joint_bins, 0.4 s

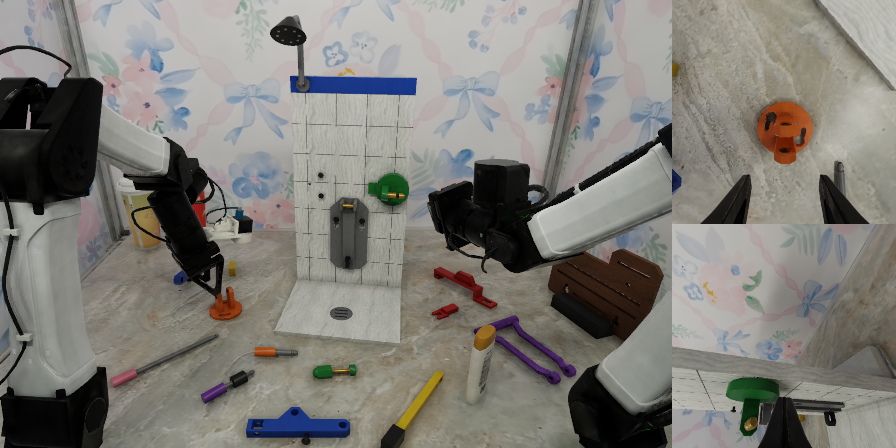R joints 20 74 30 36 5 74, 387 -178 214, 96 25 -14, -5 -31 -95, 0. L joints -6 102 74 -51 12 48, 358 234 75, 15 -22 -96, -82 -57 1, 49. Camera -317 18 484, 92 -2 -40, -2 -100 1

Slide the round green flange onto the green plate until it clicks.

127 133 132 127 125 127 1 128 128 128 128 128 128 136
